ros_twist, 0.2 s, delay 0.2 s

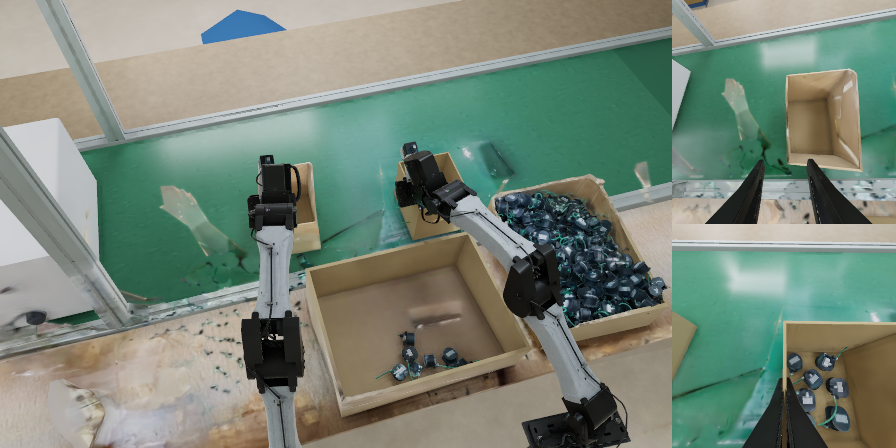R 631 -101 129, 73 4 -68, 5 -100 0, 3. L 572 255 218, 68 11 -73, 2 -99 -13, 45. Camera -154 251 1205, 54 -12 -83, -21 -98 0

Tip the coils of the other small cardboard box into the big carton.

right_twist: {linear: {x: 0.000, y: 0.000, z: 0.000}, angular: {x: 0.00, y: 0.01, z: 0.00}}
right_gripper: {position: 0.000}
left_twist: {linear: {x: 0.000, y: 0.000, z: 0.000}, angular: {x: 0.00, y: 0.00, z: 0.00}}
left_gripper: {position: 0.046}
